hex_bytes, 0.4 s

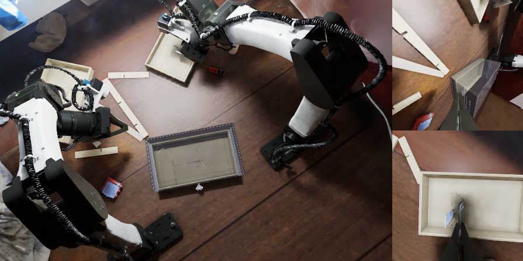R -25 801 384, -38 91 15, 38 1 92, 4. L -185 757 150, 70 71 7, 71 -70 8, 0. Camera 856, 0 98 19, 100 0 0

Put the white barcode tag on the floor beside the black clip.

80181380D7F37F17FDFFF800800800800800800FFF
